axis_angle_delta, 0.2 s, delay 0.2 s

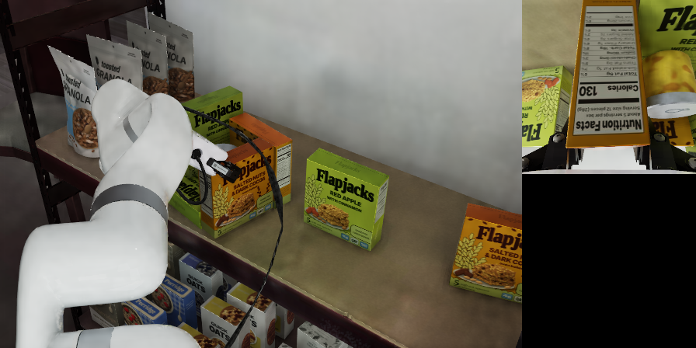R 476 279 137, 69 -14 -71, 21 98 0, 40. Camera -213 -326 744, 66 50 -56, 60 -80 0

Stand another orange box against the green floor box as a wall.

position: 0.1 0.0 -0.3; rotation: -0.49 -0.87 -0.09 0.6; gripper: 6.4
